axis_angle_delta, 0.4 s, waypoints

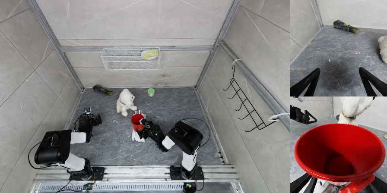R 293 -21 57, 66 67 -35, 71 -70 0, 89. L 375 352 70, 88 17 -45, 19 -98 0, 94. Camera -122 -55 891, 65 0 -76, 0 -100 -1

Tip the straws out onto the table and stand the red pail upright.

right position: -0.3 0.0 -3.8; rotation: -0.75 0.63 -0.22 5.9; gripper: 4.9
